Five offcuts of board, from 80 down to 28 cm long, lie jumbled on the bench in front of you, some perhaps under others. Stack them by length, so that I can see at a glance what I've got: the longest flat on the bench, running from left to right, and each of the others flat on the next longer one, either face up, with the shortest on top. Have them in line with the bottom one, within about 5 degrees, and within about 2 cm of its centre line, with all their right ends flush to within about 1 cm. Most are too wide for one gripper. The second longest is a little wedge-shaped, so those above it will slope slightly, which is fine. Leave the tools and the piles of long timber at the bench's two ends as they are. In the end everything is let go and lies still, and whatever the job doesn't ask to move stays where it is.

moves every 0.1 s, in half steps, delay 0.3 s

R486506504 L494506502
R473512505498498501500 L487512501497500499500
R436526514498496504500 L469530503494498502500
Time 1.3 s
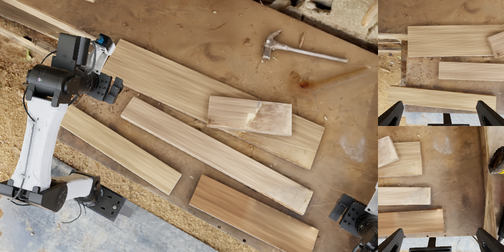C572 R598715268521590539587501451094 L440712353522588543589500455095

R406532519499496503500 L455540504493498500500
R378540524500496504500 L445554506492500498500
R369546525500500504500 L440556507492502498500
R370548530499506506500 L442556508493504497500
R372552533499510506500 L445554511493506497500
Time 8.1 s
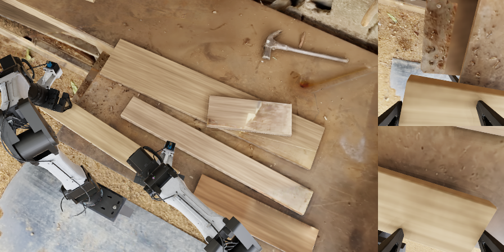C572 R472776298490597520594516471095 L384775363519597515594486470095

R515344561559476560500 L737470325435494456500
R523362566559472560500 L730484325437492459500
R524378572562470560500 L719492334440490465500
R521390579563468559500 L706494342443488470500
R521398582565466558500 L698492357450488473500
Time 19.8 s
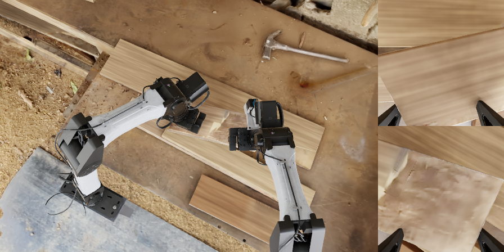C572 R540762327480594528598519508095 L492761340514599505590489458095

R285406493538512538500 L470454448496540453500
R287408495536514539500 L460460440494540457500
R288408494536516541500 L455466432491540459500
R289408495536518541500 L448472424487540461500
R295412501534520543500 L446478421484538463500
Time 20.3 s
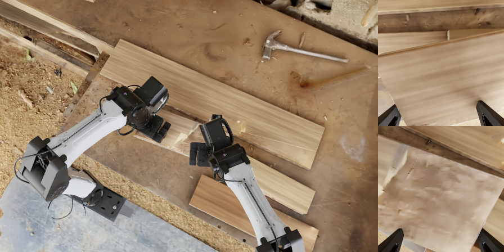C572 R512761314485595528599516498095 L466760333514599504586490450095

R299418508533522541500 L442486416480538465500
R327438521533522541500 L465500418479536466500
R351454530532520539500 L486514421477534467500
R388470547532516539500 L520532431479530466500
R406480564534510540500 L537542442480522465500
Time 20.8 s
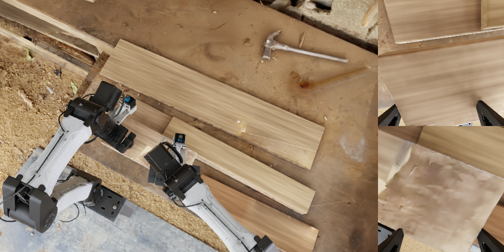C572 R484759301487594530598517489095 L441759326515599503581490442095

R416484577539508539500 L549544455483516466500
R415490579542504540500 L553540464487512464500
R414478580542502540500 L554526473489510464500
R411466580540500541500 L555514475488508465500
R411448580540500541500 L556498477488506465500
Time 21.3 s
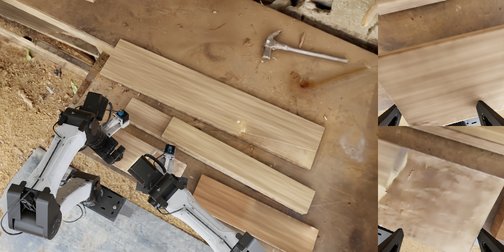C572 R475768294490596528597516481095 L432771319513599496575487435095

R411438577540500541500 L555490475487506464500
R413436576540500541500 L555486470485506465500
R414434573540498541500 L554486466483506466500
R414434573539498539500 L555486463483506466500
R415432572539498539500 L554486461481506467500
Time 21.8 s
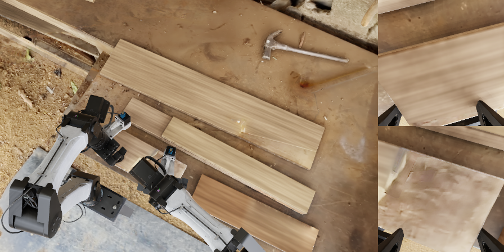C572 R475774295491595529597516480095 L433775320514599498574488433095

R415432572539498539500 L554486461481506467500
R414432570537498540500 L554486461481506467500
R417436571537498540500 L557490462481506467500
R420440572539498539500 L559492463481506467500
R424450574539498539500 L564502462481506467500
R426454575539498539500 L568508465481504467500
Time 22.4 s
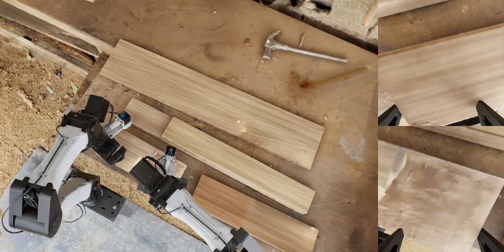C572 R475774295490595530597516480095 L433776321514599498574488433095

R426456577539498539500 L566512466481504467500
R425454580540498541500 L564512467481504467500
R421452581539496539500 L560510467483502466500
R418454580539496539500 L558510464481502467500
R419458574535496537500 L553508464481502467500
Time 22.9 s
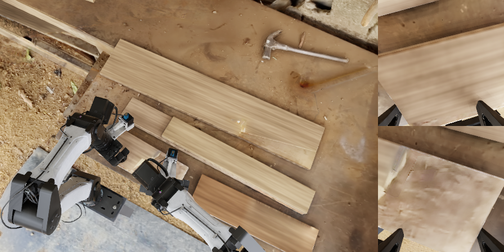C572 R477779295491595530597516479095 L435779321514599498573488432095

R420466572534496535500 L550510464481504470500
R432476564529496531500 L539512468484504475500
R445488556525498525500 L530516472486504478500
R465500546520500516500 L514514482491502482500
R484510534513502506500 L500514493495502489500
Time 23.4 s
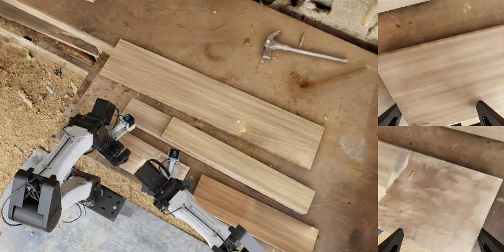C572 R478780295491595530596516479095 L435782321515599498573487433095

R497506525509502504500 L492506498496502493500
R509506518507502500500 L482496505497502499500
R513482513507500503500 L478472507496502498500
R516460507508498505500 L476448508
R533430503505500504500 L483422511497504499500
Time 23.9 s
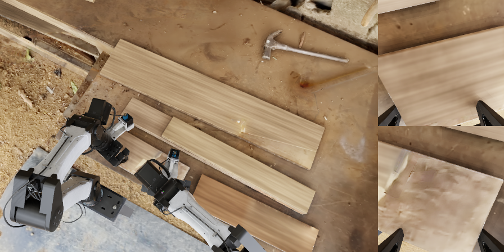C572 R478781295491595531596516479095 L435782321520598497573483434095

R546400502506504506500 L494408509496506498500
R582394503504510507500 L502418511493504497500
R612406498502516506500 L509436511493502497500
R647438490496520505500 L516462514492502498500
R663464485492522503500 L522474524493500497500
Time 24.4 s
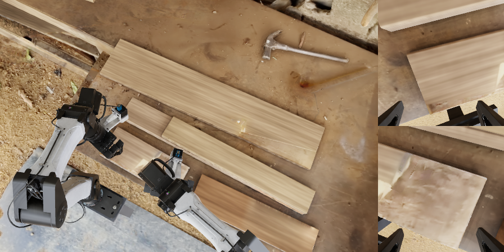C572 R481774295488594531596519479095 L432772326520598498572484433095

R666476483493520504500 L526480533
R664474482494520506500 L527480540498498497500
R658474481497518507500 L530480545
R656474482498516508500 L530480547502498496500
R654480479498514508500 L530482552504498495500
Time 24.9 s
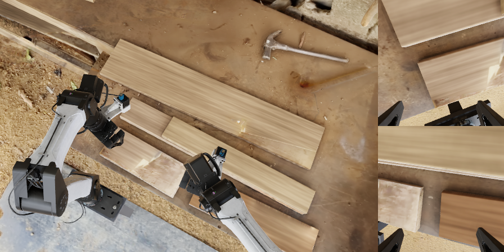C572 R510764293488595529590523463095 L434767332519598495571483432095

R654486479495514508500 L531484554504496495500
R652492475495512508500 L531488554504496495500
R649496475496510509500 L534490554504496495500
R649498470496508509500 L533490552507498496500
R645496471499508510500 L532490555507498496500
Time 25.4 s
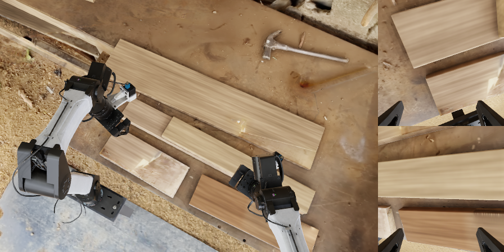C572 R544761290487595529580527446095 L438765341519598495570483431095

R633504475498506508500 L530492552507498496500
R624508486498504508500 L528496548504496495500
R589516496502500506500 L523504537504496495500
R563524498 L519508530
R532524501506494501500 L514506519
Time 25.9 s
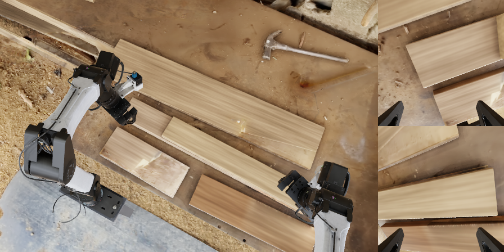C572 R575763285485595527568530433095 L443766350520598497570484430095

R516522507506494498500 L513504513
R508516505 L513500509
R508510502 L510500505
R508504502 L510500501
R508504502 L509500499
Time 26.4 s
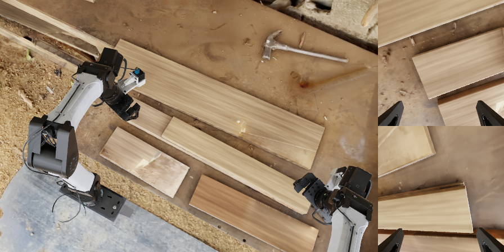C572 R585767284482595527567532433095 L444768354520598499570485430095

R507504500 L509500499
R506504498 L508500497
R506504498 L506500498
R503502498 L506498498
L504498500
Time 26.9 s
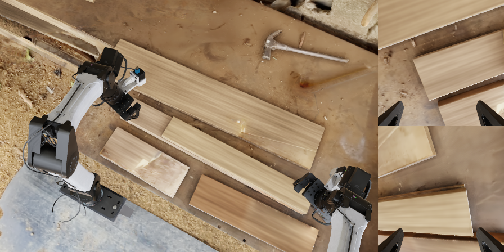C572 R585768284482594528568532434095 L445768354521598500570485431095

L506498501
L503498501
hold
L501496502
hold
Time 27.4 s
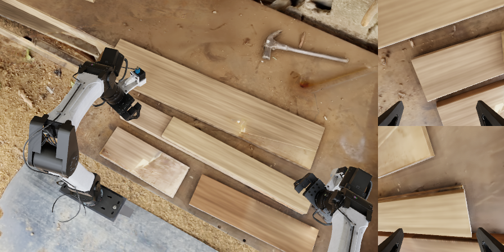C572 R585768284483594528568532434095 L445768354521598499571484431095

hold
hold
hold
hold
hold
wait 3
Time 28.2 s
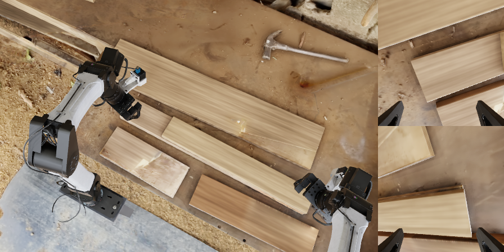C572 R585768284483594528568532434095 L446768354522598499571483431095

R500506500 L502506499
R502514499 L503512498
R502526499 L507526496
R504536500 L508540495
R505540504 L506550491
R505538508 L506552494
R505530511 L503546498
R503524512 L504542500
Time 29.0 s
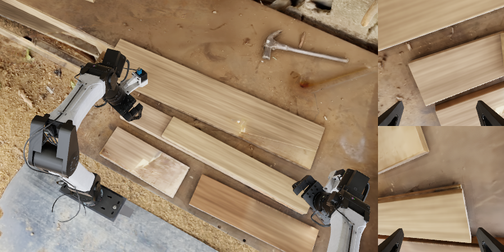C572 R585773283482595527567532433095 L447770354522598499570484431095

R502520511 L503538501
R500520512 L503536498
R499522510 L502536496
R497522511 L502536496
R496520509 L504534495
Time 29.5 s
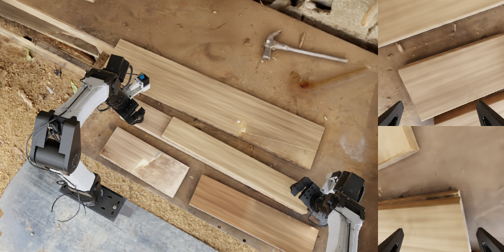C572 R585779283482595527567532433095 L448776353522598499570483431095

R494522509 L504532495
R485524507497500502500 L510528489498500501500
R480524506 L514526484496500500500
R460520511497496511500 L527522471490502492500
R442516517503494519500 L539520457483506485500
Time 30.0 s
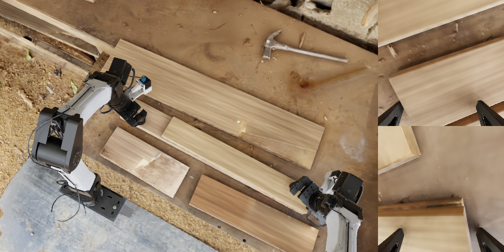C572 R585781285482593531567534435095 L449780353522598499570483431095

R418506523510488534500 L560512434474512474500
R395496528514486548500 L579504412466516460500
R381476537520482554500 L593490404461518453500
R368458545525478562500 L606474394456522445500
R369432551529478562500 L610452398459524443500
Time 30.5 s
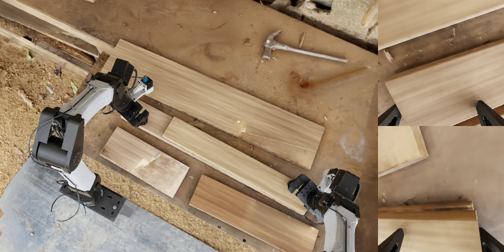C572 R584781287482593532568535435095 L450781353523597500571483431095

R368406557534476561500 L614430403463524441500
R370378560537476559500 L615402404464524440500
R373348565541476557500 L616378406466526439500
R377328575542476556500 L617362412469526439500
R375318579544476555500 L619354416471526438500
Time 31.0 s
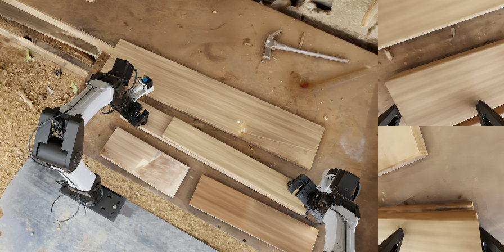C572 R584781286481593530567535435095 L450780353523597499571483432095

R375332605542474556500 L628372436469524439500
R373352625541470557500 L632392450466524439500
R373376658538468557500 L643418476464524440500
R369400682534466559500 L651444495461526442500
R362410693533464560500 L659456504461526442500
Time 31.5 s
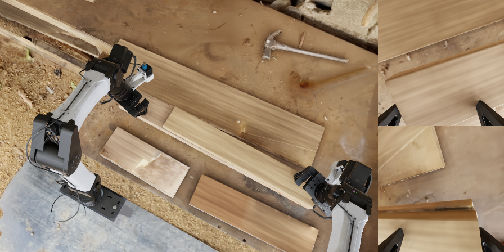C572 R585767290482593532568535435095 L452765357523597501571484431095

R353406699534462559500 L664454506463526441500
R343402691536462558500 L669452495464528440500
R333402681536462558500 L671452487466528439500
R318414647533464560500 L666466459464528440500
R308428619530464559500 L660478435463530441500
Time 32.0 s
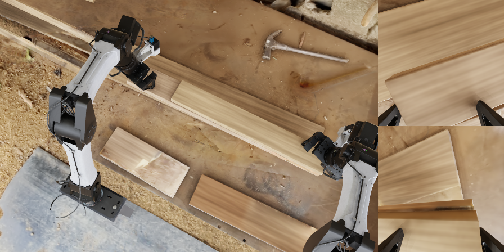C572 R594763318480593532570536439095 L458762380524597502573484433095

R298432584528466560500 L653480409461530442500
R296430569528466560500 L653476397463532441500
R296416569533466560500 L653462397466530439500
R297408571534466559500 L654454399469530439500
R297408571534468559500 L654454399469530439500
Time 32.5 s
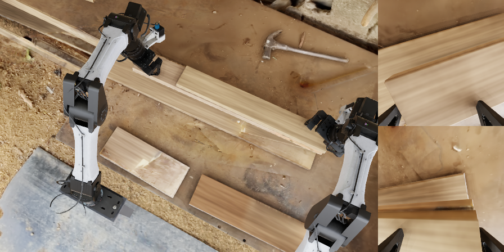C572 R598767332480593531572536440095 L461765391523597502573483434095

R297408571534466559500 L654454399469530439500
R297408571534466559500 L654454399469530439500
R297408571534466559500 L654454399469530439500
R297408571536466558500 L654454399469530439500
R297408571536468558500 L654454399469530439500
R297408571536468558500 L654454399469530439500
R297412571536466558500 L652460400469530439500
R296416574536466558500 L652464400469530439500
R293428576536466558500 L650478401469530439500
R291438577536466558500 L648492405468530438500
R290446580536466558500 L648498405469530439500
R291444582538466557500 L650498408471530438500
R294444582536468558500 L653494409471530438500
R296446578536468558500 L655490408471532438500
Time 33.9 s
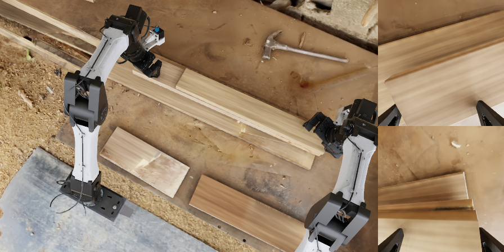C572 R597771332479593530571535439095 L460770391523597500574482435095

R298452573530468559500 L651490403466530439500
R299460567526470560500 L648492397463530441500
R320466559521474553500 L630492406467526448500
R342480550515478547500 L612492418471522454500
R388492535509486532500 L578498444480516468500
